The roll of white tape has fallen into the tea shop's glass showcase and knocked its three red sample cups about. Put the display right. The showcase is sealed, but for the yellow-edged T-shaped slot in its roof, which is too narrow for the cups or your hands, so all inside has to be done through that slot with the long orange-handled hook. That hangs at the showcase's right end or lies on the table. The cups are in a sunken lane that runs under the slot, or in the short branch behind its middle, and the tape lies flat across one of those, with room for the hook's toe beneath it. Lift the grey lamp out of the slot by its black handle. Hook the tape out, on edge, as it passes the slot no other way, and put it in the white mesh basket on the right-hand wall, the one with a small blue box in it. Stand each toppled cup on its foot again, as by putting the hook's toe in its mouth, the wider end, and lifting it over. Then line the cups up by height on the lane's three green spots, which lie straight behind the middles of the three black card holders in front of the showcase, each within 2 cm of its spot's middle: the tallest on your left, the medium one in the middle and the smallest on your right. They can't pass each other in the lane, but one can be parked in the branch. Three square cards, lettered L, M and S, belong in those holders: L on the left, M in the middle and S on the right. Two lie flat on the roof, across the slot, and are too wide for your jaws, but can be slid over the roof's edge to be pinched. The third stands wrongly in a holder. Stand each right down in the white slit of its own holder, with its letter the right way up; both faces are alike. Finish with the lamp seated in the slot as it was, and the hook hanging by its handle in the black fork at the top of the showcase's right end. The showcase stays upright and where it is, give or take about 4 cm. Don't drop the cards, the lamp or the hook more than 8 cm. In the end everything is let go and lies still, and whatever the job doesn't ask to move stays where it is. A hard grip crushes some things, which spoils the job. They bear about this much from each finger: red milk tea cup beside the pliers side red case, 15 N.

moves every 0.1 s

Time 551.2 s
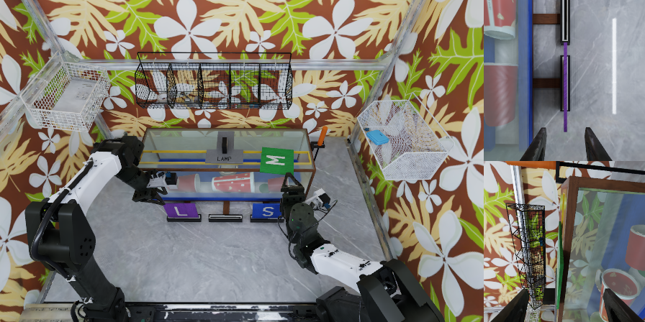C550 R540672368497506600506600495073 L437687361544590498498499400034

R506496495507505508500
R506493495506503506500
R506494495504503504500
R505498495502502502500
R505501495
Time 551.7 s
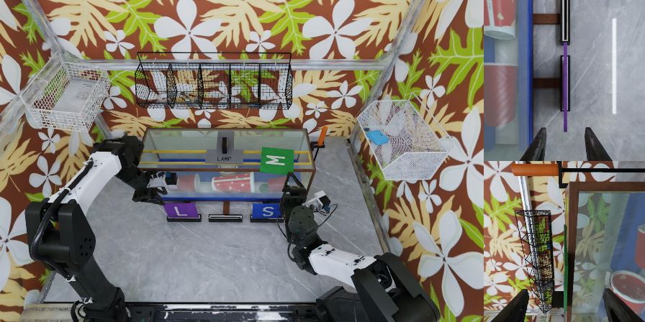C550 R541670368500501600500600499073 L437687361544590498498499400034

R503501495
R502499496
R501497498
R500498499
hold
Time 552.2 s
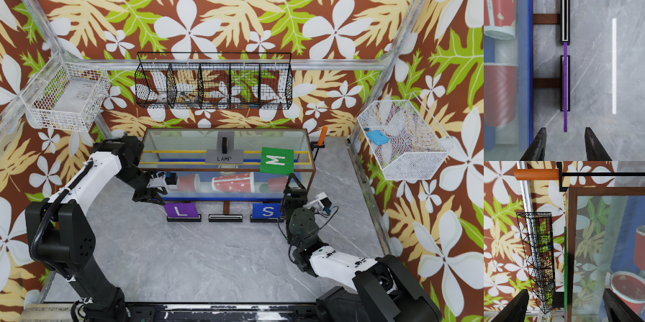C550 R541670366501500600500600500073 L437687361544590498498499400034

hold
hold
R499501508500502500476
R499501514500503500476
R498500515500503500487
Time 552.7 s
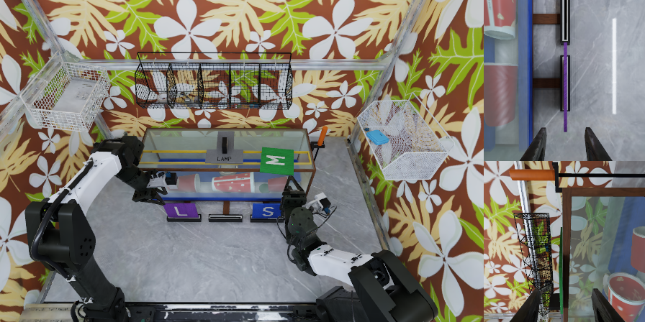C550 R541672368502501600501600499050 L437687361544590498498499400034

R499495517
R500490516503502501500
R500492517
R500493513
R500494512
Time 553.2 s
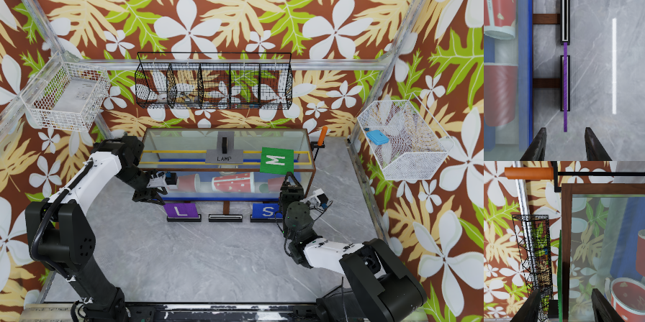C550 R541672372504501600500600499050 L437687361544590498498499400034

R499493513
R499494515
R499495516
R498496513
R498496510
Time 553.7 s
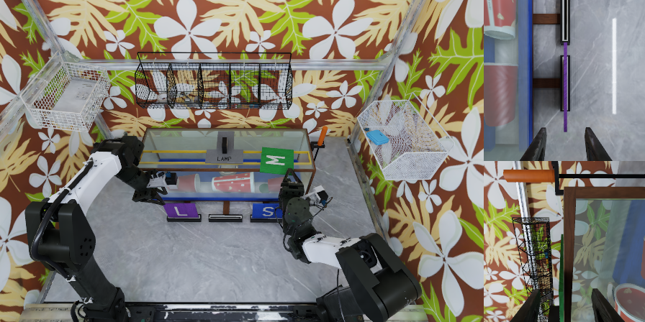C550 R542671375506500600500600500050 L437687361544590498498499400034

R497496507
R497495506
R497495506
R497495506
R498497505
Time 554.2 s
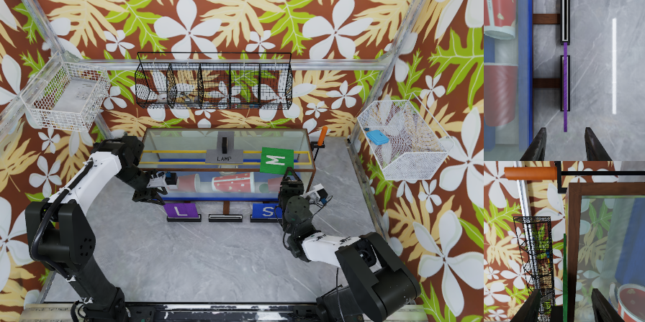C550 R541670376505499600500600501050 L437687361544590498498499400034

R499499503
hold
hold
hold
hold
hold
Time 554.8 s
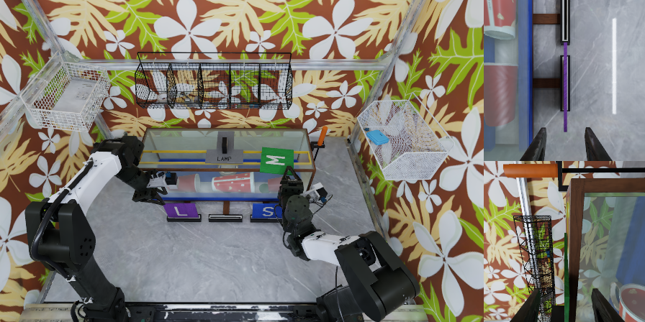C550 R541670376504499600499600501050 L437687361544590498498499400034

R500501500500500500460 L512491496502501498523
R500501500500500500460 L523482491504502496523
R500501500500500500468 L530475488506502494512
R500500500500500500489 L537467486508502492500
L538462485508502490500
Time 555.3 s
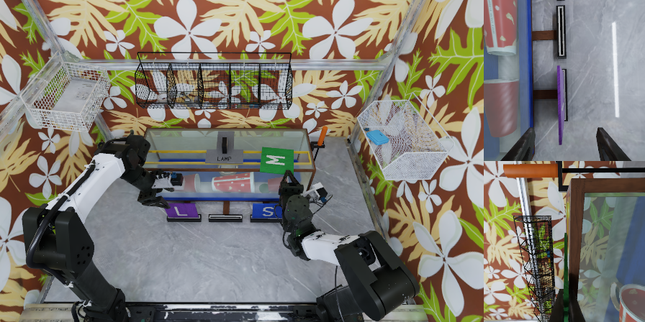C550 R541670376504499600499600501004 L444683358546589499495501400056

L537464487508501490500
L537466486507501490500
L537465486507501490500
L537465487508501490500
L537464487508501490500
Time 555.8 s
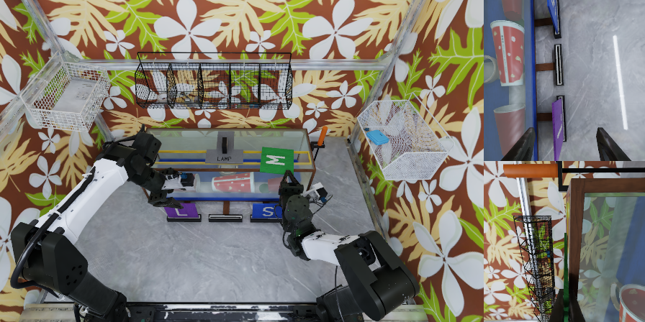C550 R541670376504499600499600501004 L458672352554584504492510401056

L537462488509501489500
L536462489509501489500
R500499492 L537459490509501489500
R500498485 L538457490510501488500
R501498480 L537456491510501488500
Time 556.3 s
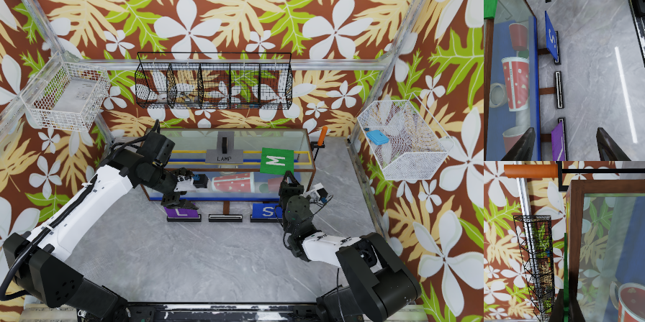C550 R541670375503499600500600501004 L472663346561579506489516402056

R501498471 L537455490511501488500
R502499467 L537453491511501488500
R503501465 L536454492511501488500
R505502462499503499497 L524463497510499491500
R506503458498503499497 L512472501508498493500
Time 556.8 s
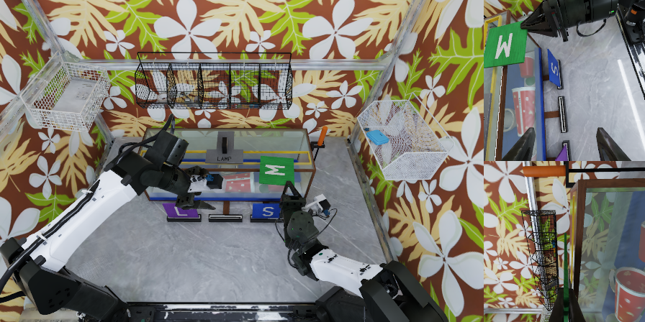C550 R539667362501498600499600502004 L485653342568573507486523404056

R507505467497504499497 L504479504507497495500
R507506470496503499497 L502481504507497496500
R506510472494503499497 L501481504508498496500
R501514476489497502497 L501481504508498496500
R500513484485493506497 L501483503507499496500
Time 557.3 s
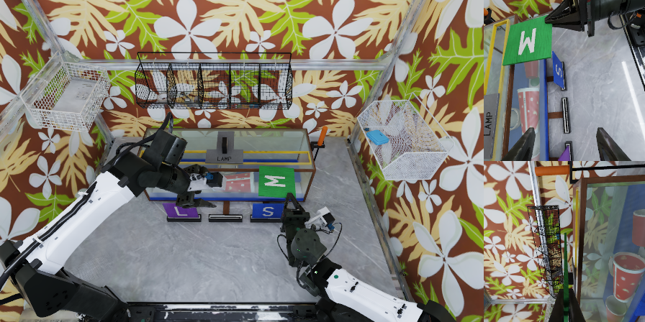C550 R539665350498499600495600501004 L485650342570571512489526404056

R497515492481489508497 L502488502504499497500
R491513496479486510497 L502495502
R486513496479483511497
R483514495479481512497 L501502500
R482514494479480513497 L500502500
